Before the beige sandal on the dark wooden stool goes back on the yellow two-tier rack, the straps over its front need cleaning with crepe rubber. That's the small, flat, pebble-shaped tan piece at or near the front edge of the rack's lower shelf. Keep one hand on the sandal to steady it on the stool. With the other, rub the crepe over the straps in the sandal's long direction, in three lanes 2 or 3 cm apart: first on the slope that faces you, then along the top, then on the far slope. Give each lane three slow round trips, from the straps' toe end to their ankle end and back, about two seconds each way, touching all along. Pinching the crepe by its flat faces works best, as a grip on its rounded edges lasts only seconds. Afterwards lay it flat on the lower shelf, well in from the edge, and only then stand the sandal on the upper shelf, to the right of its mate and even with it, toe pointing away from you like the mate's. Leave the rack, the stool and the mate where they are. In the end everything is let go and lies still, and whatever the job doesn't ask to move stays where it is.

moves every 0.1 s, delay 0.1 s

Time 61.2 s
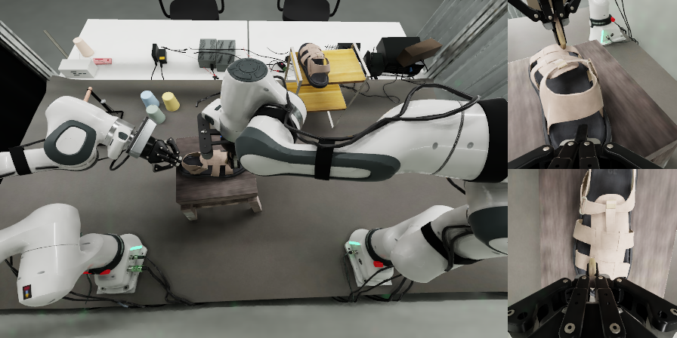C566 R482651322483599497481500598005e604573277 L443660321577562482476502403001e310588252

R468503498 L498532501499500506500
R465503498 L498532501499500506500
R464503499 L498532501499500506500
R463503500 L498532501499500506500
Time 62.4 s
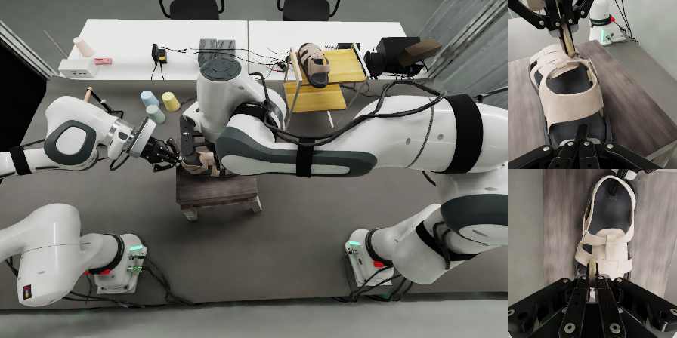C566 R472649320486599496479501598005e596577282 L443660321577562482476502403001e310588252

R468498502 L498532501499500506500
R468498502 L498532501499500506500
R470499503 L498532501499500506500
R471498503 L498532501499500506500
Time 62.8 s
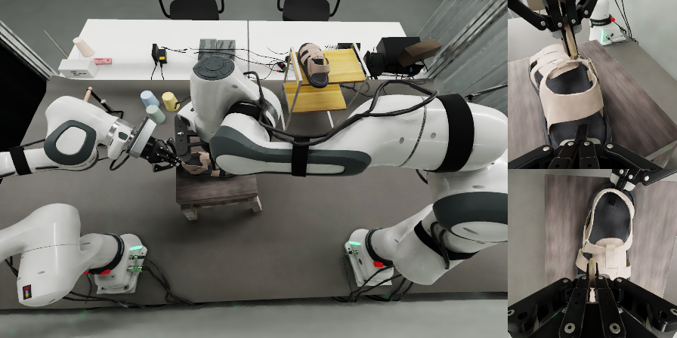C566 R469648319485599496479501598005e594578283 L443660321577562482476502403001e310588252

R471498504 L498532501499500506500
R473499504 L498532501499500506500
R476499505 L498532501499500506500
R478500505 L498532501499500506500
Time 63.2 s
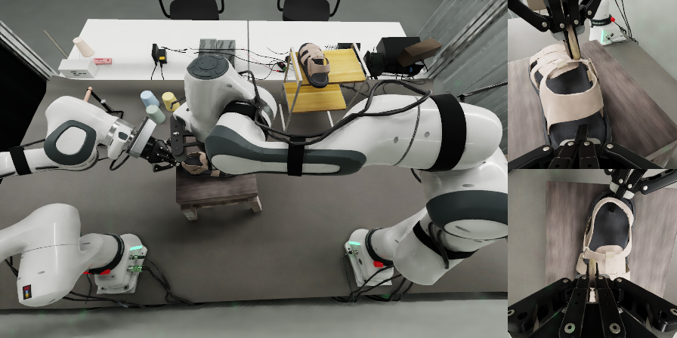C566 R467648319485599496478501598005e592579284 L443660321577562482476502403001e310588252

R478500505501503501496 L498532501499500506500
R478500505501503501496 L498532501499500506500
R478500505501503501496 L498532501499500506500
R478500505 L498532501499500506500
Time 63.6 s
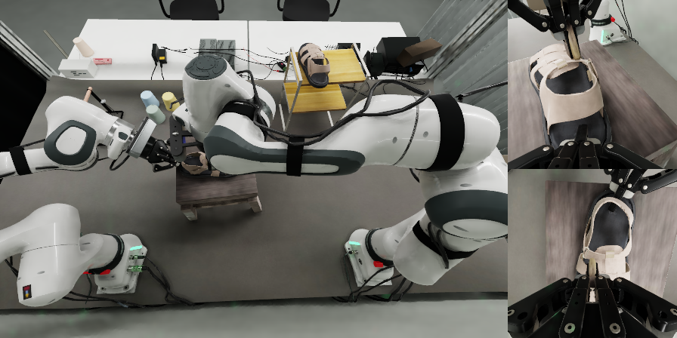C566 R467648319486599496479501598005e591580284 L443660321577562482476502403001e310588252

R478500505 L498532501499500506500
R478500505 L498532501499500506500
R478500505500502502496 L498532501499500506500
R484501507500502503496 L498532501499500506500
R490501510500502503496 L498532501499500506500
R496504510500502503496 L498532501499500506500
R501507511500502503496 L498532501499500506500
R505508511500502503496 L498532501499500506500
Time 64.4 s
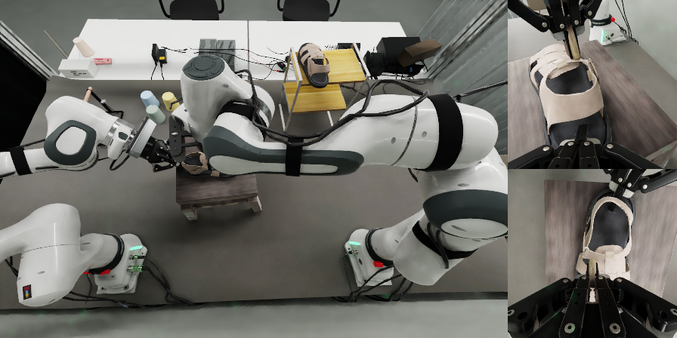C566 R467648319487599496479501598005e591580284 L443660321577562482476502403001e310588252

R509509511 L498532501499500506500
R513511511 L498532501499500506500
R517512511 L498532501499500506500
R521513511 L498532501499500506500
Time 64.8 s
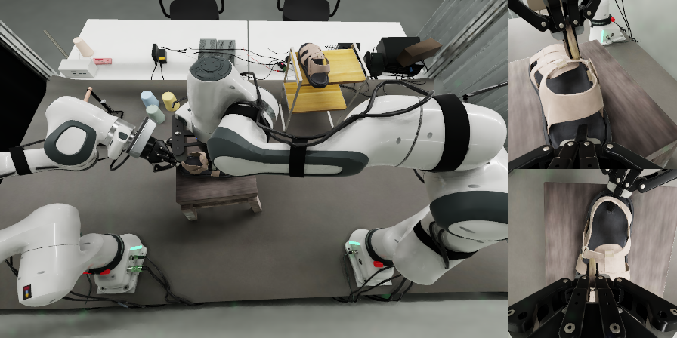C566 R467648319484599496481500598005e593579283 L443660321577562482476502403001e310588252

R525514511 L498532501499500506500
R529515511500500497496 L498532501499500506500
R532516510500500496495 L498532501499500506500
R533515510500500496496 L498532501499500506500
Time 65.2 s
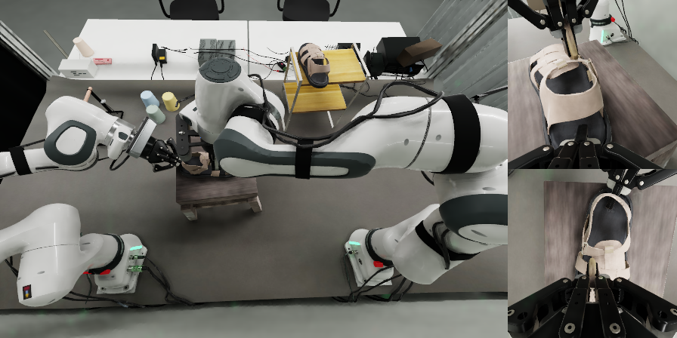C566 R469649320482598497481499598005e596577282 L443660321577562482476502403001e310588252

R529513508500500497496 L498532501499500506500
R525511507 L498532501499500506500
R523509506 L498532501499500506500
R523509506 L498532501499500506500
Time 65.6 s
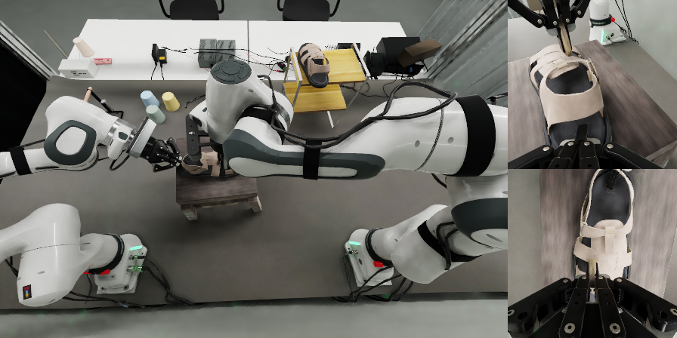C566 R475650321483599497481499598005e599575280 L443660321577562482476502403001e310588252

R524508507 L498532501499500506500
R523508508 L498532501499500506500
R523508508 L498532501499500506500
R514507514 L498532501499500506500
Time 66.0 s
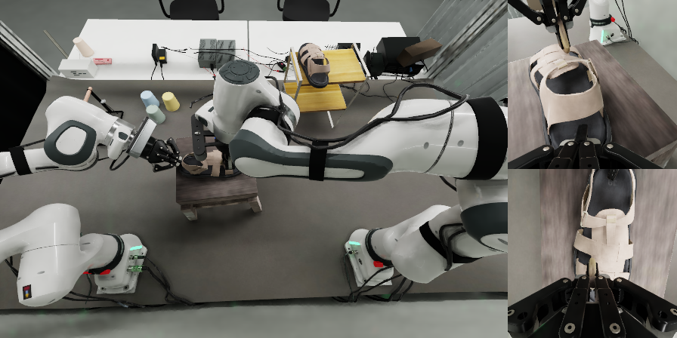C566 R478650321483598497480499598005e602574278 L443660321577562482476502403001e310588252

R505507521 L498532501499500506500
R496505521 L498532501499500506500
R489503523 L498532501499500506500
R484502523 L498532501499500506500
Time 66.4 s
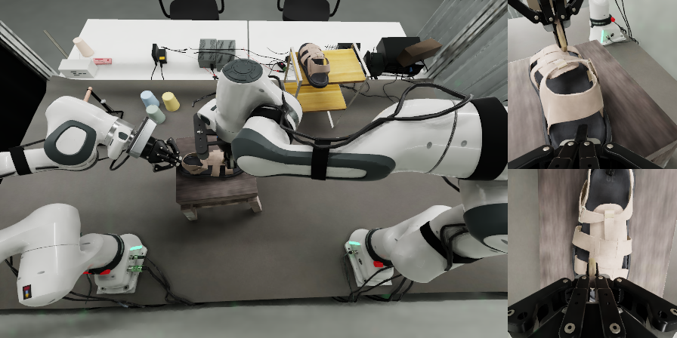C566 R479650322483599497481499598005e602573278 L443660321577562482476502403001e310588252

R479502523 L498532501499500506500
R475501520 L498532501499500506500
R472501517 L498532501499500506500
R471500513 L498532501499500506500
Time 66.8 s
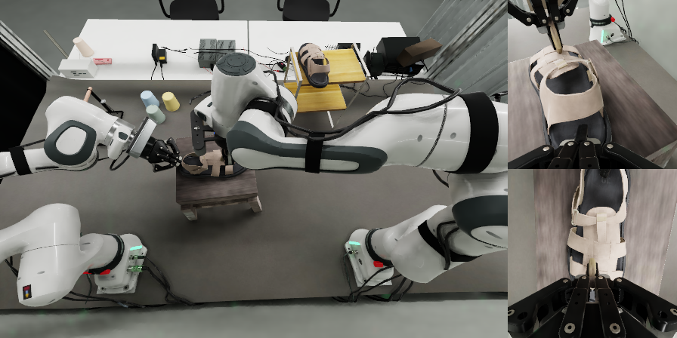C566 R478650324485599496480501598005e600575281 L443660321577562482476502403001e310588252

R469499510 L498532501499500506500
R467499508 L498532501499500506500
R466498506 L498532501499500506500
R465497505 L498532501499500506500
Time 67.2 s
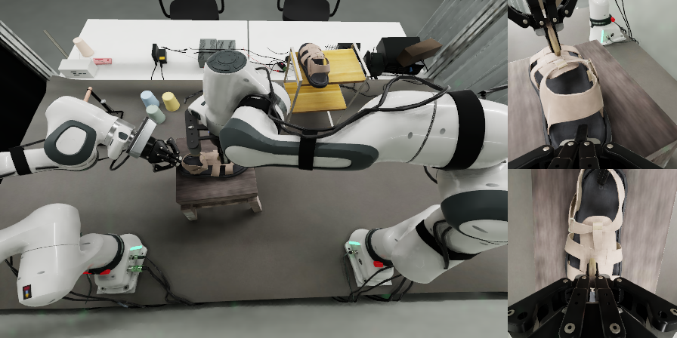C566 R475649325486599497479500598005e597577283 L443660321577562482476502403001e310588252

R464497504 L498532501499500506500
R463497504 L498532501499500506500
R464497504 L498532501499500506500
R467498505 L498532501499500506500
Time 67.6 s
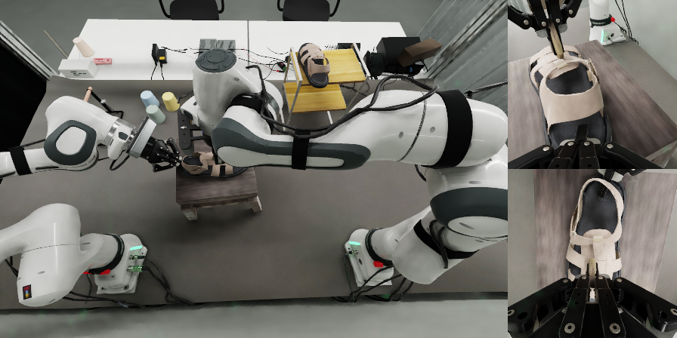C566 R471648324487599497479500598005e594579284 L443660321577562482476502403001e310588252

R468498505500502502495 L498532501499500506500
R469499505500502502496 L498532501499500506500
R469499505500502502496 L498531501499500506500
R472499506500502503495 L498532501499500506500
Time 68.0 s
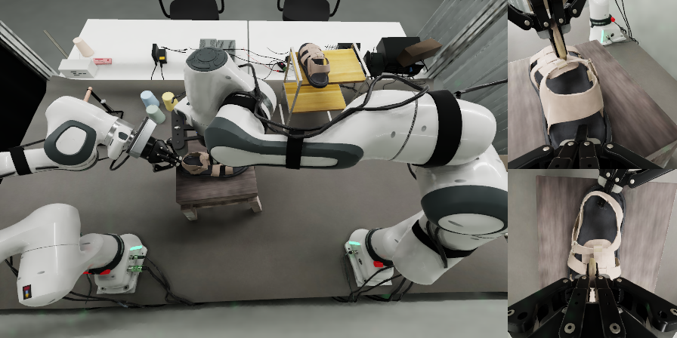C566 R468647323487599497479500598005e591581286 L443660321577562482476502403001e310588252

R473500506500502502496 L498532501499500506500
R473500506500502502496 L498532501499500506500
R475501506 L498532501499500506500
R476501506500502502496 L498532501499500506500
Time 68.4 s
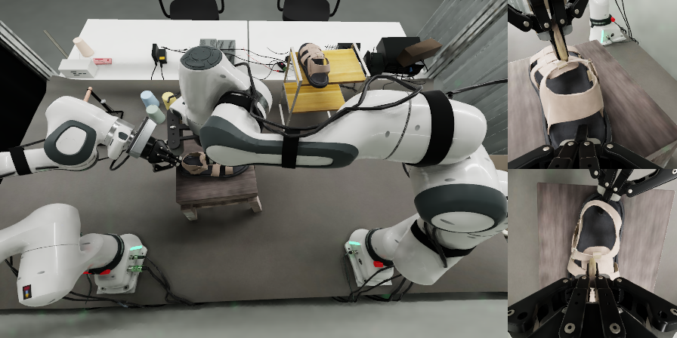C566 R466646323487599497479501598005e589582286 L443660321577562482476502403001e310588252

R477502506500502502495 L498532501499500506500
R477502506500502503496 L498531501499500506500
R477502506500502503496 L498531501499500506500
R477502506500503503496 L497531501499500506500
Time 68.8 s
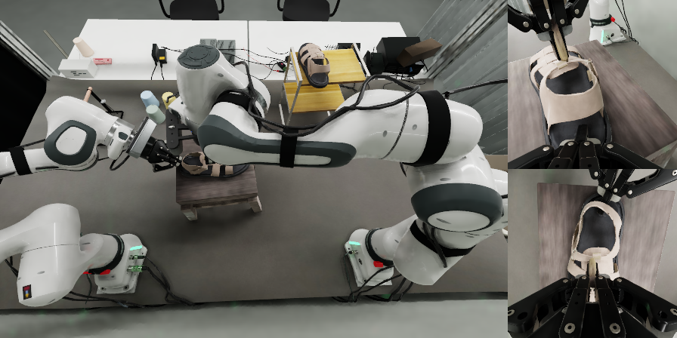C566 R465646323488599496479501598005e588583287 L443660321577562482476502403001e310588252

R477502505500503503496 L497532501499500506500
R478502505500502503496 L497532501499500506500
R485503509500502503496 L497531501499500506500
R493505512500502503495 L497531501499500506500
R499506513500502503496 L497532501499500506500
R505508514500502503496 L497532501499500506500
R510509514500502503496 L497532501499500506500
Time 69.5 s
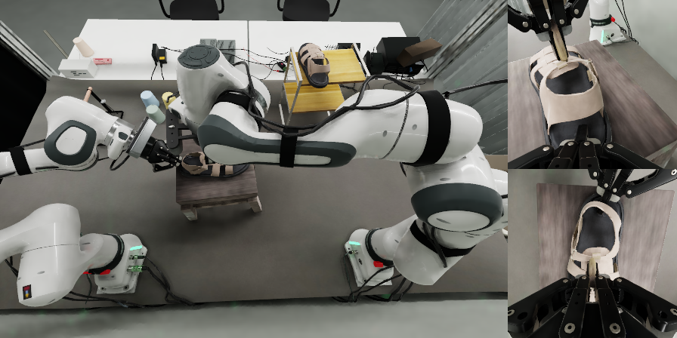C566 R465646323487599496479501598005e589582287 L443660321577562482476502403001e310588252

R514510514 L497531501499500506500
R518511512 L497531501499500506500
R520512510 L497532501499500506500
R522512508 L497531501499500506500
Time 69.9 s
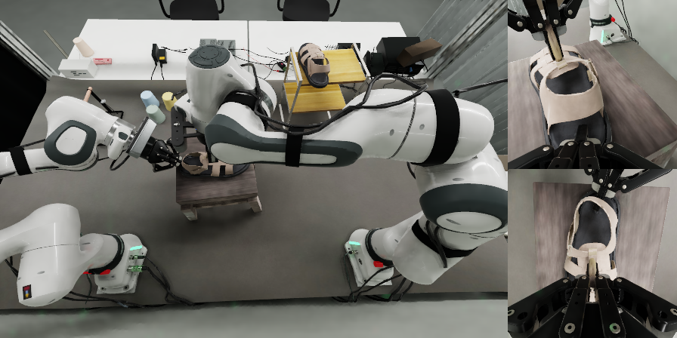C566 R467647325484599497480500598005e591580286 L443660321577562482476502403001e310588252

R524513506 L497531501499500506500
R528514506 L497532501499500506500
R532516506500500497496 L497532501499500506500
R535517505500500496496 L497532501499500506500
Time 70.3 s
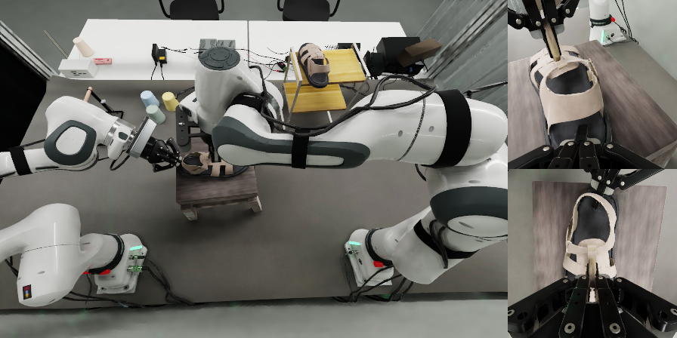C566 R469647325481598497481499598005e594578284 L443660321577562482476502403001e310588252

R534517504499500496496 L497532501499500506500
R529515503499500497495 L497531501499500506500
R525512502 L497531501499500506500
R523510502 L497532501499500506500
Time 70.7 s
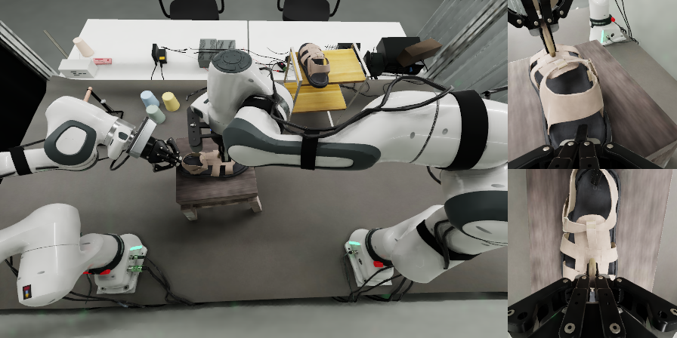C566 R476649327484599498481499598005e598576282 L443660321577562482476502403001e310588252

R523510502 L497531501499500506500
R522510502 L497532501499500506500
R521509502 L497532501499500506500
R510508500 L497532501499500506500
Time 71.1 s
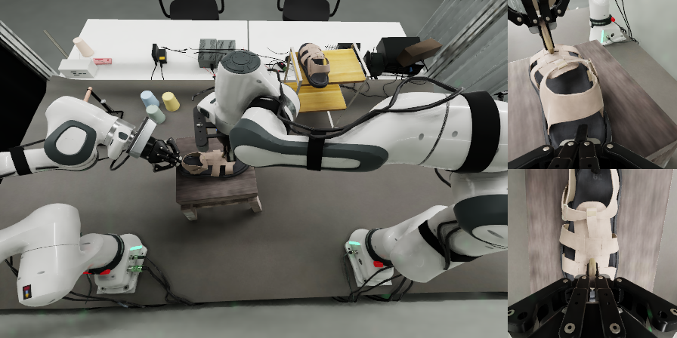C566 R479650327483599498481498598005e601574280 L443660321577562482476502403001e310588252

R500508498 L497532501499500506500
R492506496 L497532501499500506500
R486504495 L497532501499500506500
R481503495 L497532501499500506500
R477502496 L497532501499500506500
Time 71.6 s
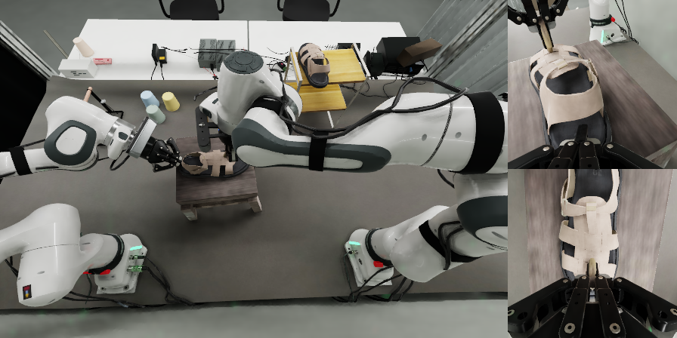C566 R480650328484599499481498598005e601574280 L443660321577562482476502403001e310588252

R472502496 L497532501499500506500
R469502496 L497532501499500506500
R466501497 L497532501499500506500
R466500499 L497531501499500506500
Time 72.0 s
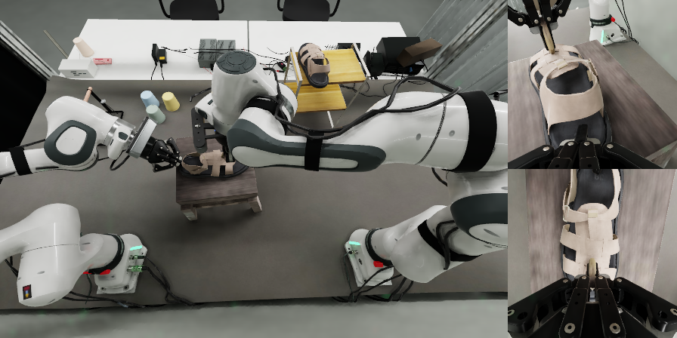C566 R478650327485599499480498598005e599575281 L443660321577562482476502403001e310588252

R465499500 L497532501499500506500
R464498501 L497532501499500506500
R464497502 L497532501499500506500
R463497502 L497531501499500506500
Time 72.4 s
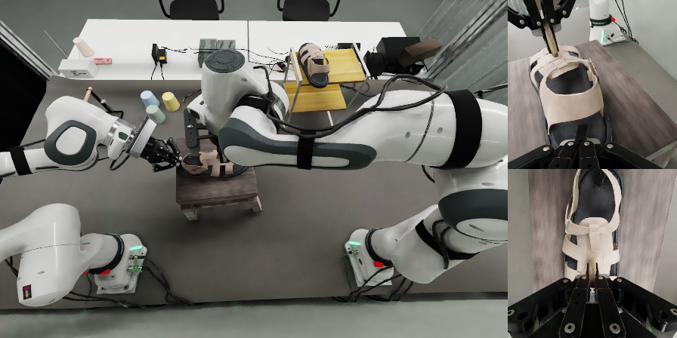C566 R474649326486599498479499598005e596577283 L443660321577562482476502403001e310588252

R463497502 L497532501499500506500
R463497501 L497531501499500506500
R463497501499502502496 L497531501499500506500
R464498501499502502496 L497531501499500506500
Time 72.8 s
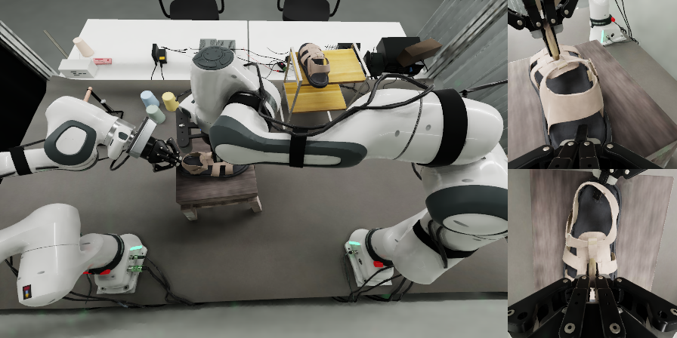C566 R470648325487599498479500598005e592580285 L443660321577562482476502403001e310588252

R466499501 L497531501499500506500
R467500502 L497531501499500506500
R481502504 L497532501499500506500
R490503506 L497531501499500506500
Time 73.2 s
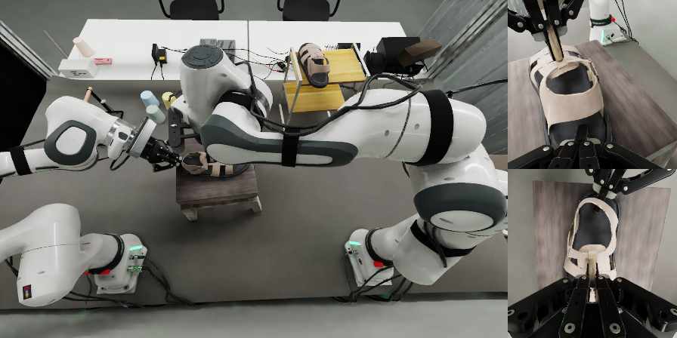C566 R466647324487599497479500598005e589582287 L443660321577562482476502403001e310588252

R497505508499502503496 L497531501499500506500
R503507509499502503496 L497532501499500506500
R508508508499502502496 L497531501499500506500
R512509508 L497531501499500506500
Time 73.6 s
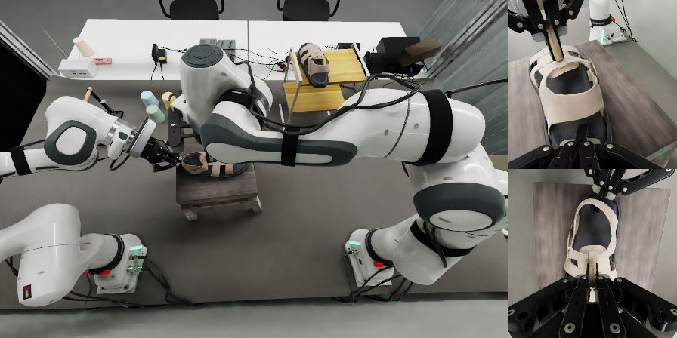C566 R466647324486599497480500598005e589582287 L443660321577562482476502403001e310588252

R516510508 L497531501499500506500
R520511507 L497531501499500506500
R521512505 L497531501499500506500
R524513504 L497532501499500506500
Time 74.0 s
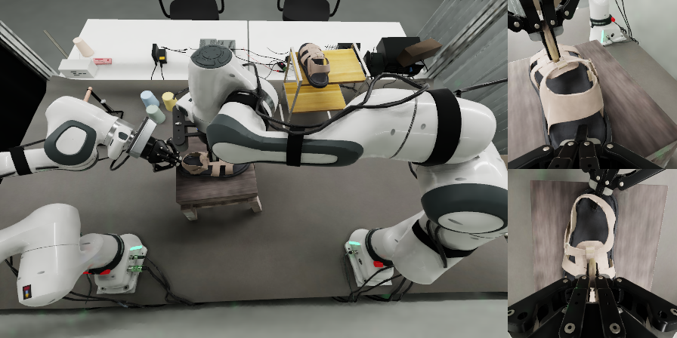C566 R467647326484599497481500598005e592580286 L443660321577562482476502403001e310588252

R528514503 L497531501499500506500
R532516503499500497496 L497531501499500506500
R535517503499500496496 L497532501499500506500
R534517502499500496496 L497532501499500506500
